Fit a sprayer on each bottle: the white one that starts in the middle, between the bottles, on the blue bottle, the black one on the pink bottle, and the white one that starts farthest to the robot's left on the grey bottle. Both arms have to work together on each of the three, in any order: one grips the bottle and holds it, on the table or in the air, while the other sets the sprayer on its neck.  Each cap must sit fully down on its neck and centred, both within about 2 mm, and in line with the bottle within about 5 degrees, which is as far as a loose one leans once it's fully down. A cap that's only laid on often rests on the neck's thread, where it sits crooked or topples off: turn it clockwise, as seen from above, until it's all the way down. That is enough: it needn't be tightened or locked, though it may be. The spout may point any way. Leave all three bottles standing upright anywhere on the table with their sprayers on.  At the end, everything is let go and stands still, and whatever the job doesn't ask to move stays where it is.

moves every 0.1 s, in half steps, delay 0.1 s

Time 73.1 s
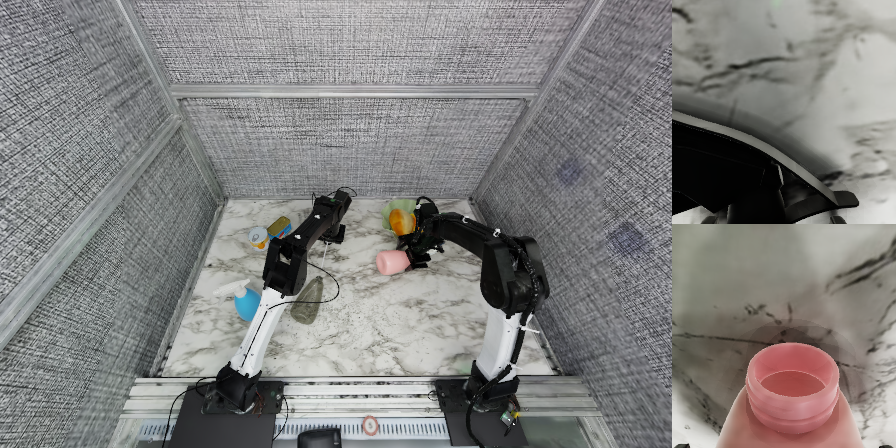C550 R561689368468594510528519406080 L491695392495597522598509484047

L495498502
hold
hold
L504502497
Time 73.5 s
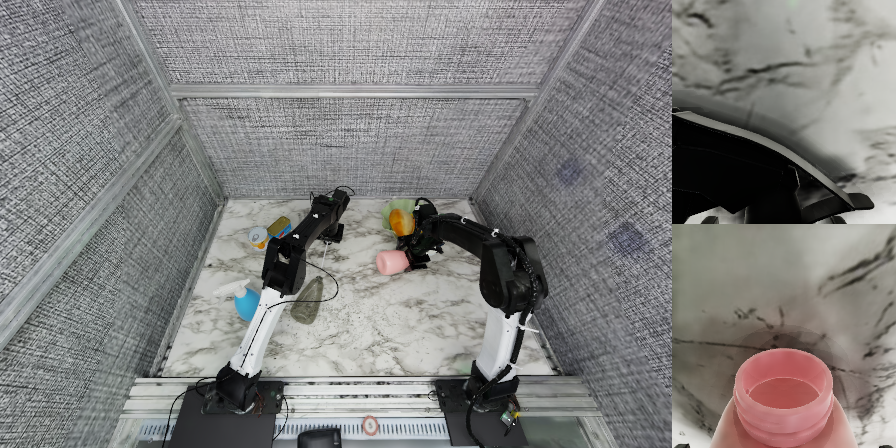C550 R561690368468594509527518406080 L490695393494597522599509485047

L502502497
L502502497
L502502497
hold
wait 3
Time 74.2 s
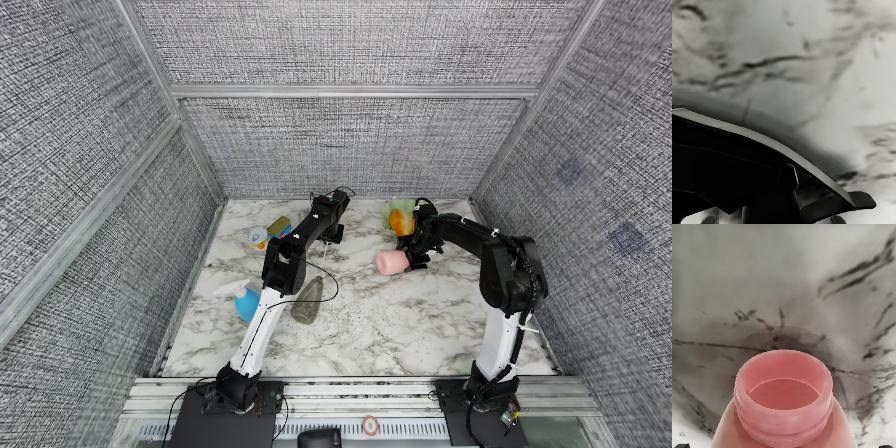C550 R561690368469594509527518406080 L489696392495598521598509485047

L503494502
L503494504
R500500500500500500460 L503494504503500499460
R500500500500500500460 L503494504503500499460
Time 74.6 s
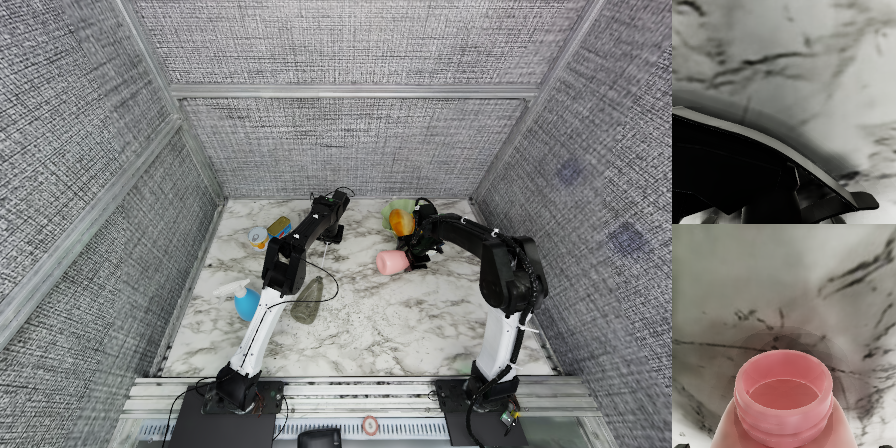C550 R561690368469594509527518406073 L489696392494598521598509485038

R500500500500500500460 L502496501503500499471
R500500500500500500460 L500496500500500500470
R500500500500500500460 L500494500500500500470
R500500500500500500460 L500494500
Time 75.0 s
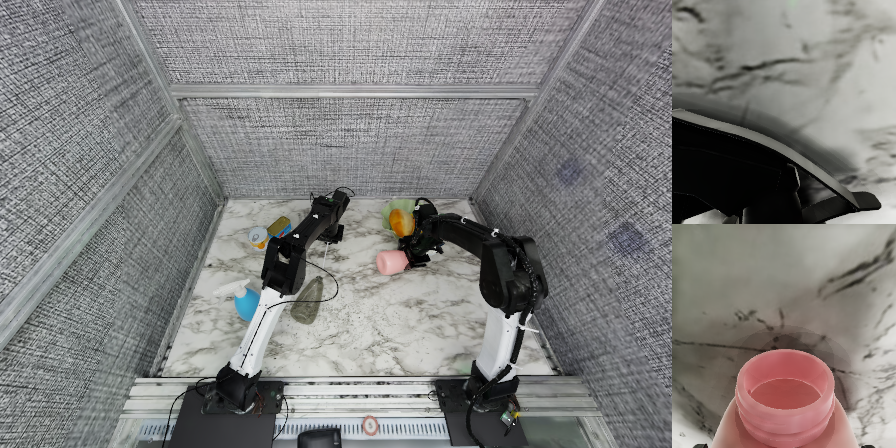C550 R561690368469594509527518406065 L490696392495597522598509485030

R504454493503496499490 L505454503509502496490
R509408484505492498490 L510414506517502491490
R502396485517486498490 L517388498522506485490
R495392493532480500490 L523366499531510478490
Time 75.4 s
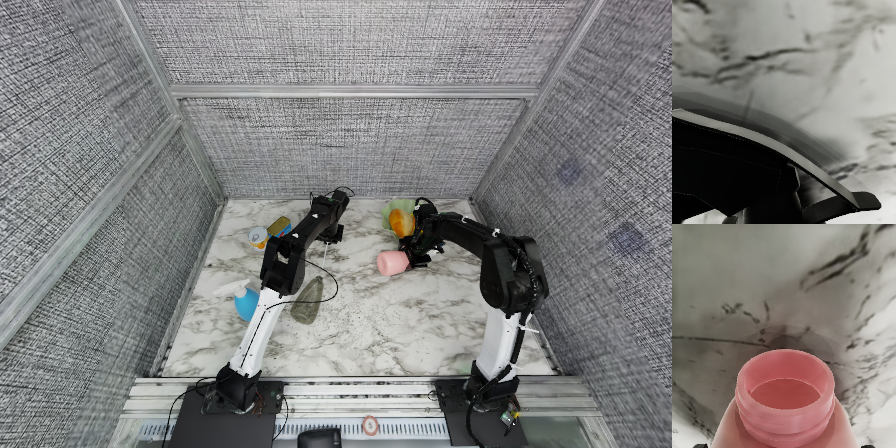C550 R561688366469595507528517406065 L489693391496597522598508484031

R488410498537478500490 L524376498532512476490
R482434487537474500490 L532390488531516474490
R479446484538472498490 L533410477528518474490
R481448485537474500490 L532430472524518477490
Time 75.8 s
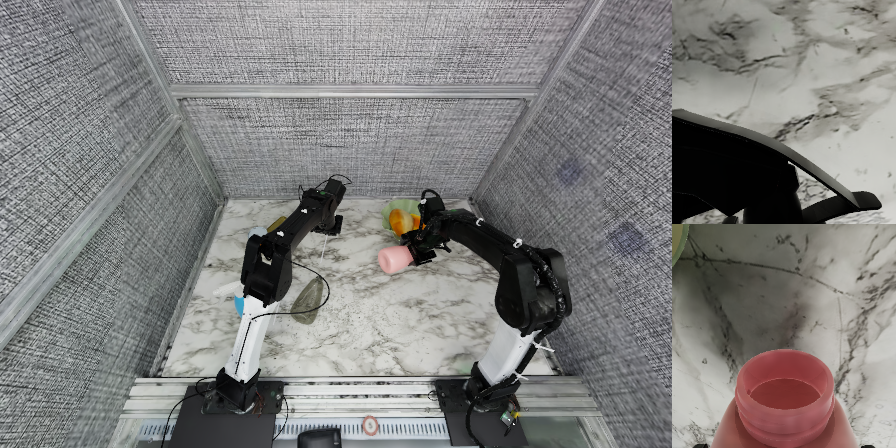C550 R560677364468593517537529412065 L490676388506594534598501481031

R479434488543474501490 L534422471524518477490
R476428489547472501490 L534412471526520473490
R479436488544474499490 L531418474525518475490
R477434487544472499490 L529414468525518475490
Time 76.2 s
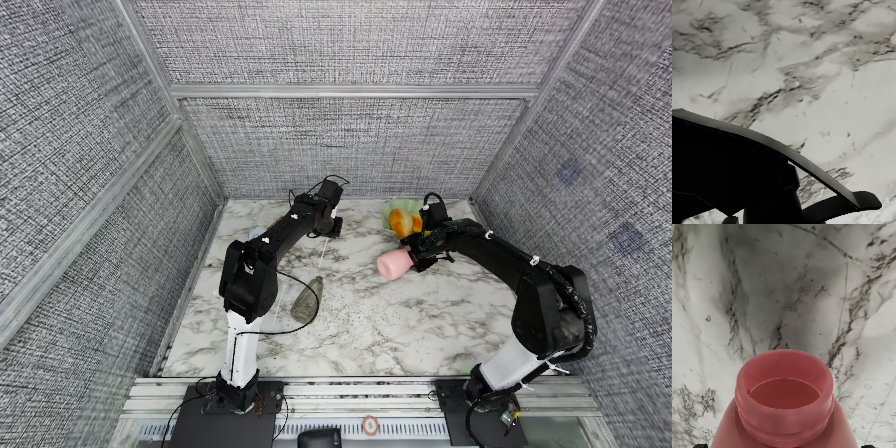C550 R557671358466590526547540422065 L492667381517590540596494473031

R476432489546472500490 L530410467526520473490
R479438488541474500490 L529422468523518476490
R477434485544472499490 L530416467525520475490
R476432486547472501490 L531412465526520473490
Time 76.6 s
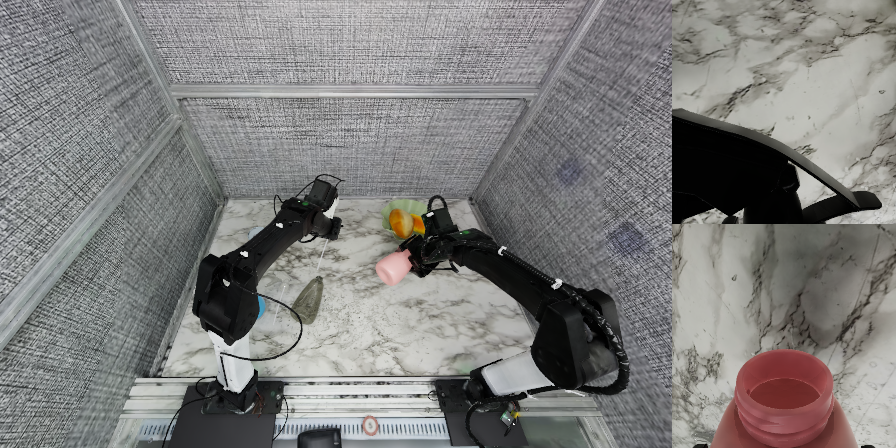C550 R553665354462586535556551435065 L494656374529584546593487466031

R478438486544474499490 L530424467523520476490
R477434487546472500490 L531416465525520475490
R475430488547472501490 L532412463526520473490
R477438487543474501490 L529424464524518477490
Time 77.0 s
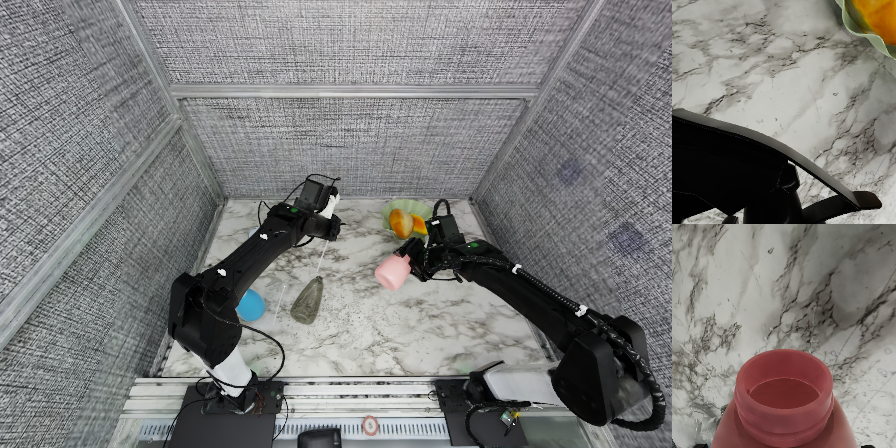C550 R550659349458580542564559451065 L496646368540577550588481457031

R477436485545474502490 L530416462525520475490
R477432485547472501490 L530412462526520473490
R477438487543476501490 L528422466524520474490
R476432486545474502490 L528416463526520473490
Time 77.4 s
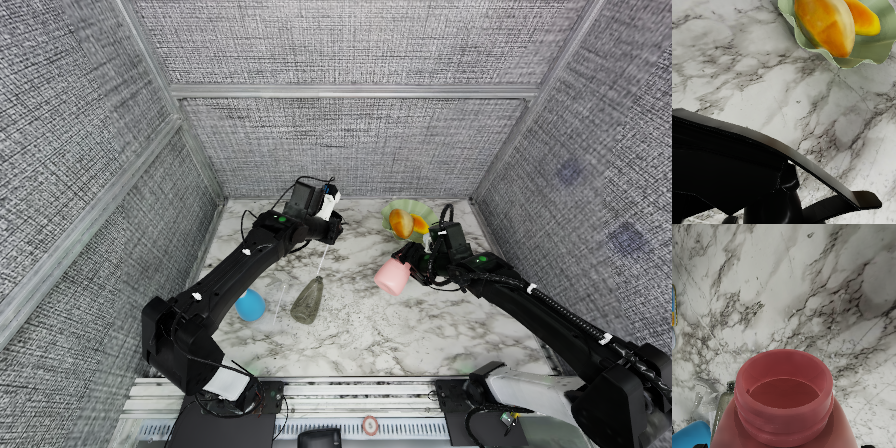C550 R547654344453574548569565468065 L498636361551568553583477449031

R474430485547472501490 L530412459527522472490
R478436486545476502490 L528420463525520475490
R476434482546474503490 L530414459526520473490
R474430481548472504490 L529410457528520474490
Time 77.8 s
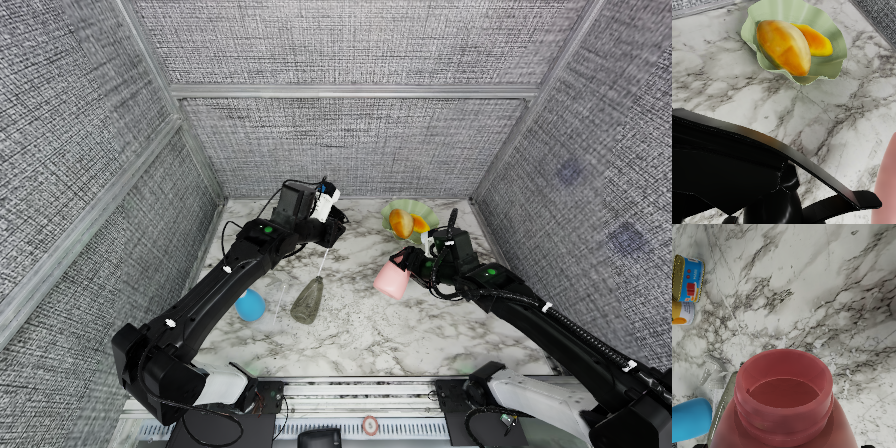C550 R544649340447567552572568486065 L500626355562557554576473441031

R477434485544476504490 L526422462524520477490
R476430482545474505490 L525414459526520473490
R473428478548472504490 L524410456527520472490
R475436479545474505490 L525422459525518475490
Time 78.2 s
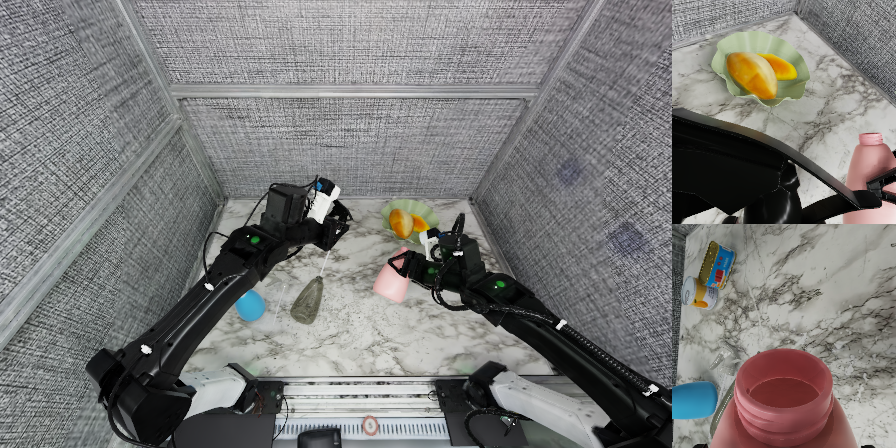C550 R541643336442560555573568504065 L503616349571545554569472433031

R473432475547472506490 L525412455526520473490
R473428475547470506490 L525408455527520472490
R474432476544474507490 L522418460524518474490
R472428473546472508490 L521414454525518473490
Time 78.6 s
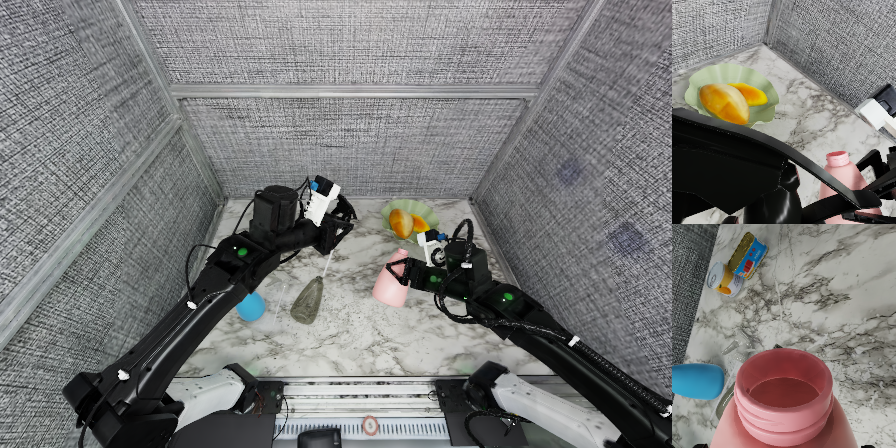C550 R538639332435552556572565523065 L505606342579533552561474425031

R471428470549470507490 L520408452526520471490
R473432474544472507490 L520418456523518472490
R473428471546472508490 L519412453524518470490
R473426466549470507490 L519410449524520470490
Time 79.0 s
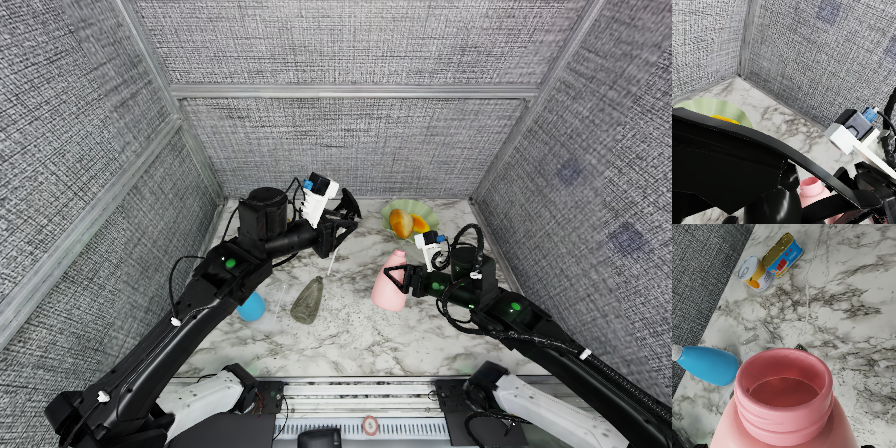C550 R535634327429544555569561540065 L507596336585520549552475419031

R476432468544472507490 L516418454522518473490
R476428466548470509490 L517412450526518471490
R474428465550470510490 L516408447527518469490
R476434466545472509490 L513418452525516473490
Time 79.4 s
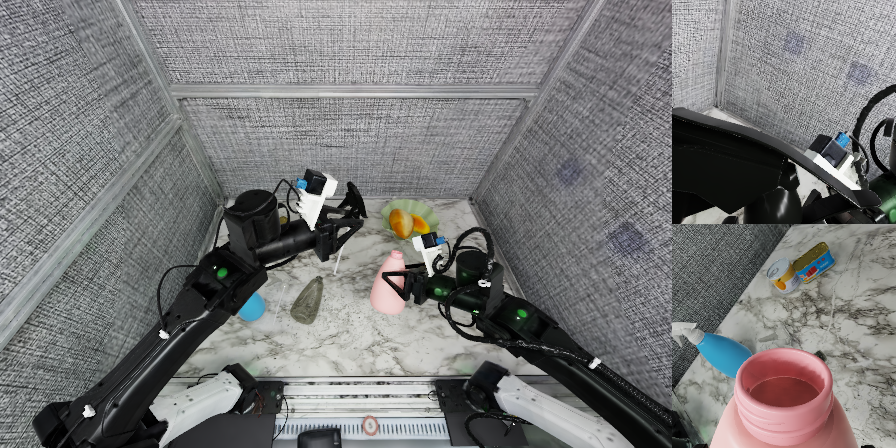C550 R532629323422537551563553557065 L509586329590507543544478413031

R475430463546472508490 L512412450525518473490
R476426461550470510490 L511408447526518471490
R478430465545472509490 L511418451522518473490
R480426461547472510490 L508408445526518471490
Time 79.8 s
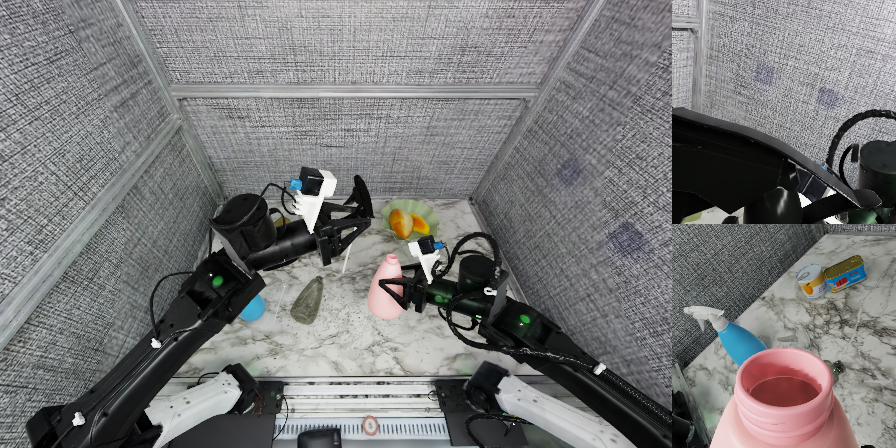C550 R528624318416530546555544571065 L512577323593494536535482408031

R478424458550470510490 L504398440528518467490
R481426460547472510490 L504404445526516471490
R481420457549470511490 L502396439527518469490
R479414456552468513490 L501392436528518467490
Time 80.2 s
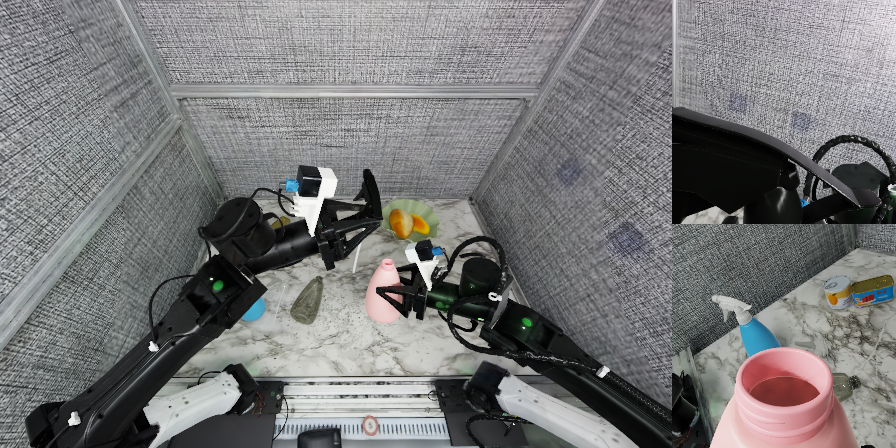C550 R525621313411526539546533583065 L514569317594483528526487404031

R481416460548472513490 L499406444524516470490
R483412461547472515490 L502414448523514472490
R485412462547474515490 L504424456521514475490
R487414463544476516490 L506428457518512476490
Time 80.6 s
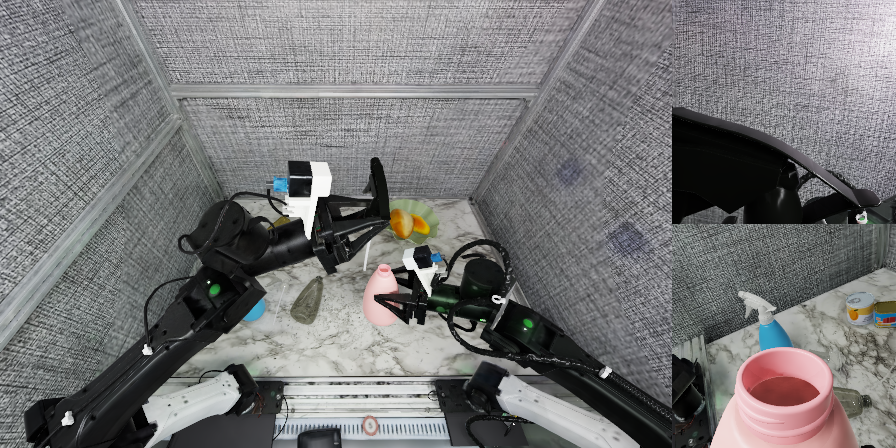C550 R522618309407522531535521591065 L516559309594471519518494402031

R487422465540478515490 L503436465516510479490
R491426472535482515490 L507458474512506484490
R491428475531484515490 L509472484508504486490
R492430477529486514490 L510484490506502490490
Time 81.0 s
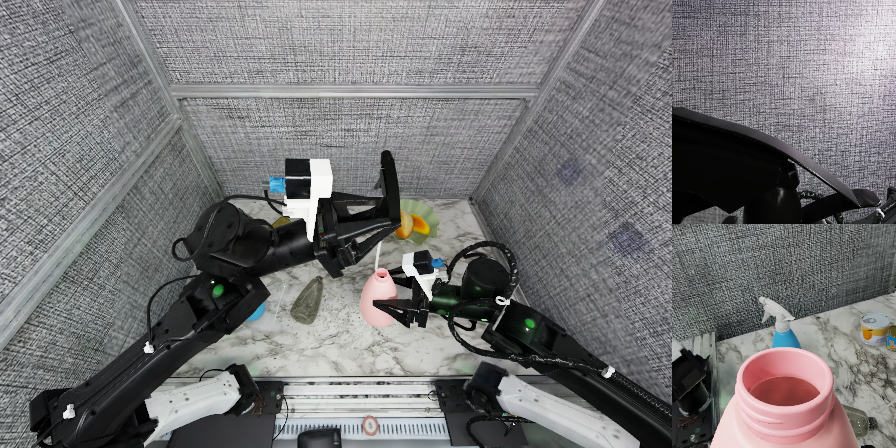C550 R520614306405519525527511596065 L518553304593465511512499401031

R494430478528486516490 L511490497505500491490
R496432479526488515490 L513498501504498493490
R497434477523488515490 L515504502503498495490
R497434477523488515490 L517506503
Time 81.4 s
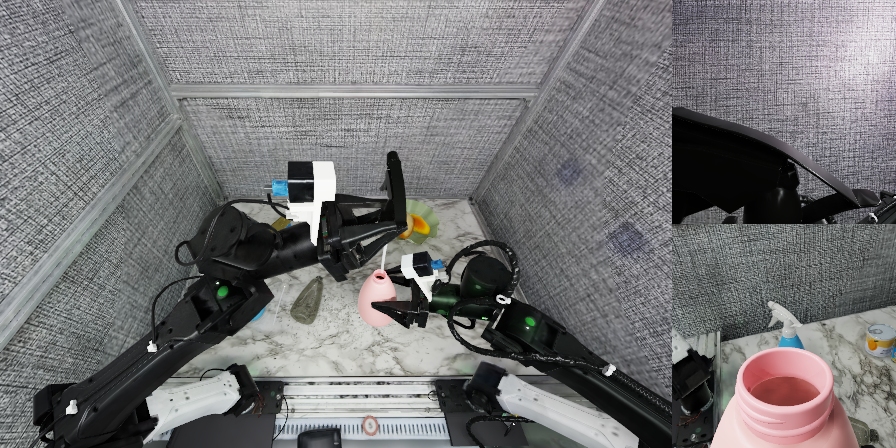C550 R519612304404517521523507597065 L519553302592463510510499400031

R499438481522490514490 L512502502
R500444484520492513490 L507496504503498495490
R501446487519494515490 L504494505503498495490
R503448486517494514490 L504494505503498495490
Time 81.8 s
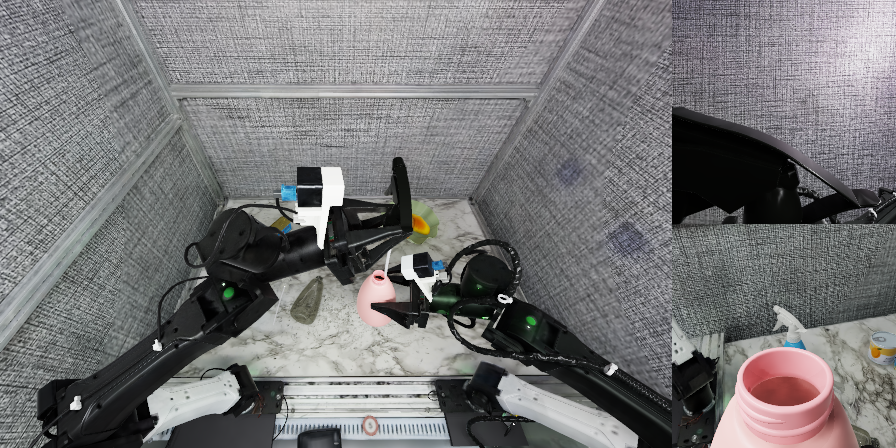C550 R518611303403516519520504598065 L521554302593464509510499400031

R502448488517496514490 L503494504503498495490
R504448489517496514490 L503492504503498495490
R504452489515496513490 L503494504503498495490
R505462491512496511490 L502496501
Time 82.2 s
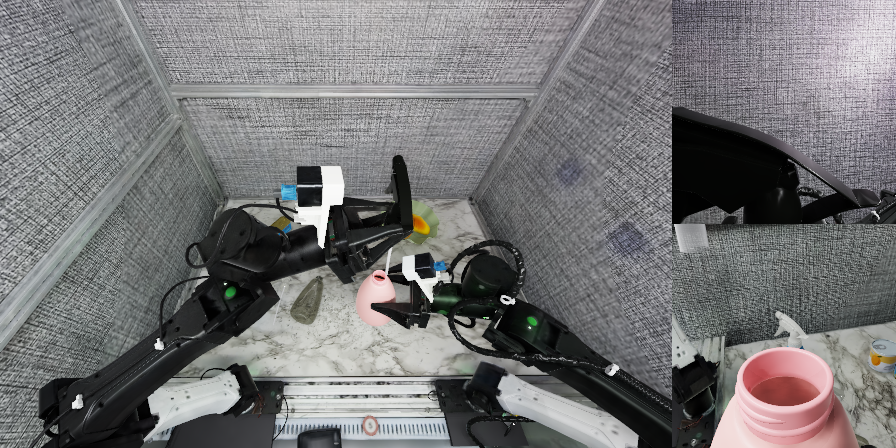C550 R518608302403513519519501598065 L521554302592462510510499401031

R503476495508498507490
R501492498
hold
R501506503
